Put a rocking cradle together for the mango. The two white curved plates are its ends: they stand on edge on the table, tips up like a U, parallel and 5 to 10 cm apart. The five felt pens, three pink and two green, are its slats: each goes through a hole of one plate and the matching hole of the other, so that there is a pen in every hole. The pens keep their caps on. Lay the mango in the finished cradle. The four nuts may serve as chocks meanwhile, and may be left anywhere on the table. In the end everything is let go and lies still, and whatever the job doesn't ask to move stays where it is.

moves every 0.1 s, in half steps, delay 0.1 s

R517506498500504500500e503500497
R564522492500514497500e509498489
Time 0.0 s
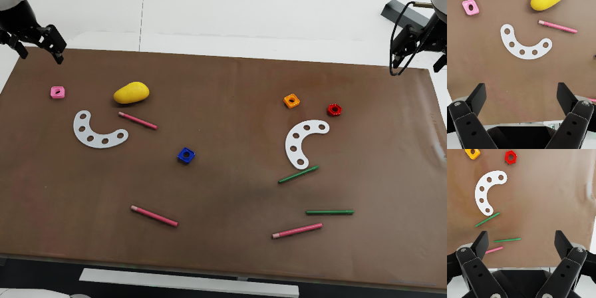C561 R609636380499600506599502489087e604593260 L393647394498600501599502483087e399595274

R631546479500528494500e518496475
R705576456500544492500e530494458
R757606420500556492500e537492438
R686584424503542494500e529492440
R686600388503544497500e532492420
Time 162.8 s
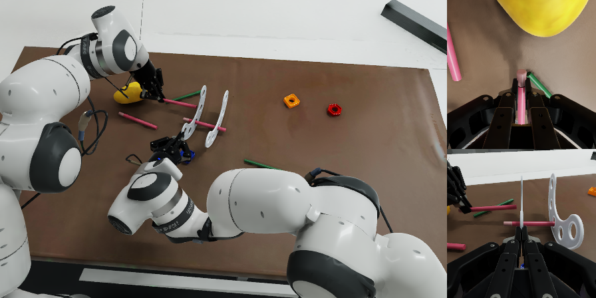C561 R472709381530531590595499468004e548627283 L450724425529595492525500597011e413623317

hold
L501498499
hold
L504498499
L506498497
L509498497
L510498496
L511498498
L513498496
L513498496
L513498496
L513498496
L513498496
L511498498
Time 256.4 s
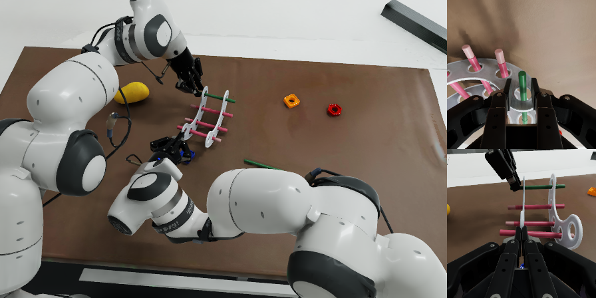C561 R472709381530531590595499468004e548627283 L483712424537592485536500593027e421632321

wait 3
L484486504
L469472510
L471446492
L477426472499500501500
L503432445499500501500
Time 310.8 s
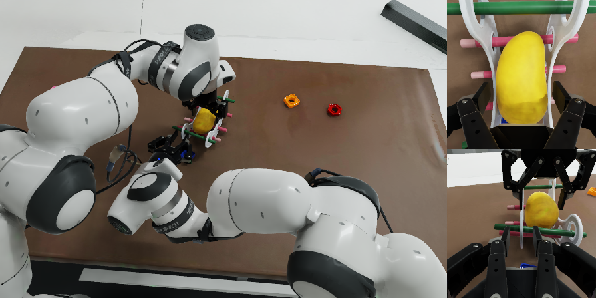C561 R472709381530531590595499468034e548627283 L489717401500600500594500467079e427615303

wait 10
L501478499
L501458499
L497432500
L492412500
L490416501
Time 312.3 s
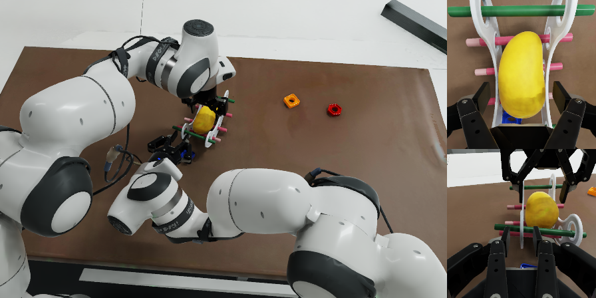C561 R472709381530531590595499468034e548627283 L489711401500600501594500467079e426613302

R496492490 L474420511
R492486480 L460428519
R490480471 L448434524
R487466454 L437442529494504500500
R488458446 L434450529496504498500
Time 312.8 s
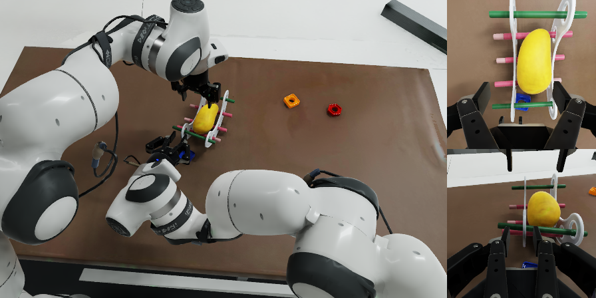C561 R470708380529531591595500469034e548627282 L482697402499600502595501468079e423609298

R493452443 L441460525494504497500
R499452446 L451468521494504497500
R506464459 L473478515494504497500
R511468465 L481482512496504498500
R514470468496504496500 L486484511496504498500
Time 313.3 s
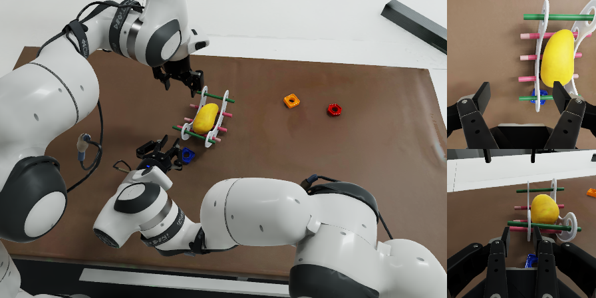C561 R466703373529530591595502469034e547625279 L471690406499600502595501469079e420608297

R514470468496504496500 L484484509496506498500
R512470466496502496500 L483482511494506497500
R512470466496502496500 L483482511494504497500
R514472468495502494500 L484482512494504497500
R515472469496502493500 L486484511496504498500
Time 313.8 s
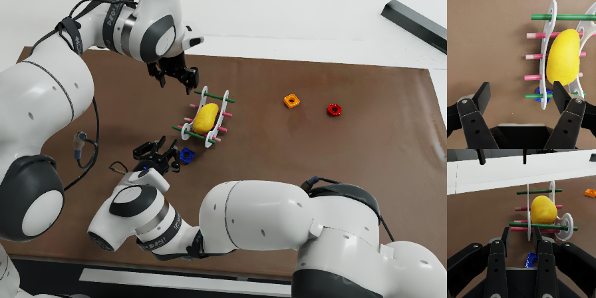C561 R465700370529530591595503469034e547624278 L467688407499600502595501468079e418607297

R515472469496502493500 L486486511496504498500
R516478474496502493500 L491488508496504498500
R516482476495502494500 L496490507494504497500
R518486481495502494500 L500492506494506497500
R519486482495502494500 L503492506494506497500
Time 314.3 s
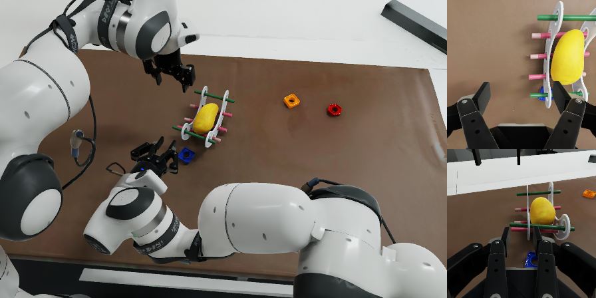C561 R464698368529530591595503469034e547623277 L465687408499600502595502469079e418607297

R519486482496500493500 L503494506496504498500
R519486482496500493500 L503494506496504498500
R517488484 L504496507
R515492486 L505500509
R512496492 L505504509
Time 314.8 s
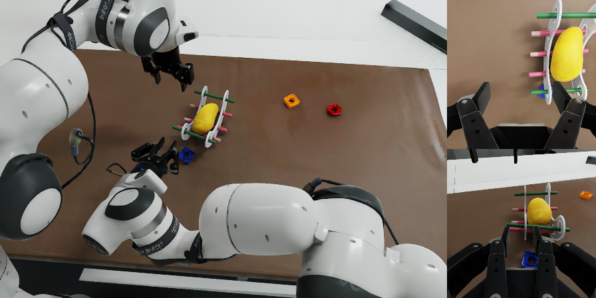C561 R466696367530531590595500468034e548622276 L464685407499600500594501467079e418607297

R506500497 L507508507
R503502500 L505510506
R500504503 L504506504
R498504504
R497502506
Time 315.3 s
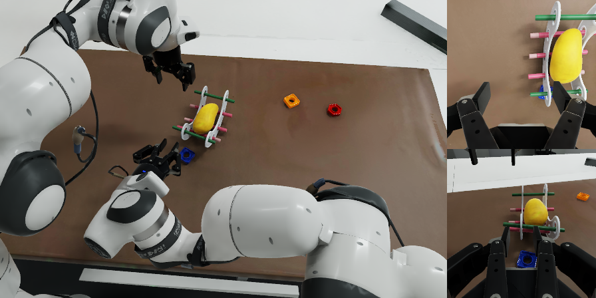C561 R467696366530531590595499468034e549620275 L465687408500600499594500466079e418608299

R497502506 L499496499
R496502504 L497496497
R496502504 L497498497
R494502503 L497500497
R494502503 L499500496
R494502503 L499500496
R494502503 L499500496
R494502503 L499500496
R494502503 L499500496
R494502503 L499500496
R496502501 L499500496
R496502501 L497500497
R497502503 L497500497
L497500497
L497500497
L497500497
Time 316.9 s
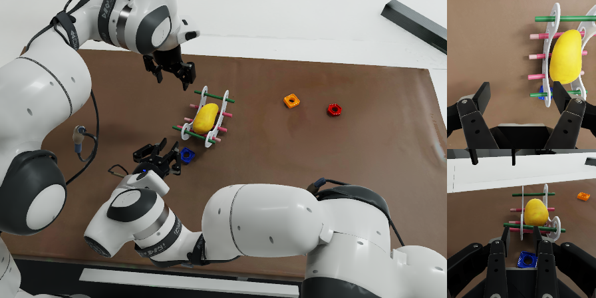C561 R467695366530531590595499468034e549620275 L465686409500600499594500466079e418608299

L497500497
L497498497
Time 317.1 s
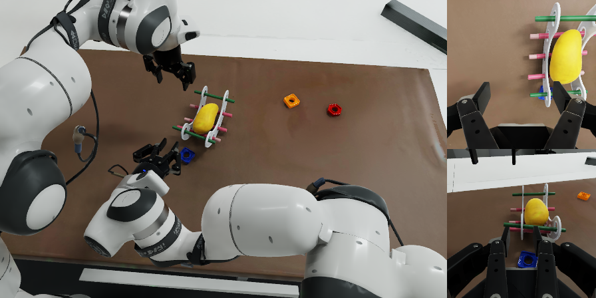C561 R467696366530531590595499468034e549621276 L465686409500600499594500466079e418608299

done
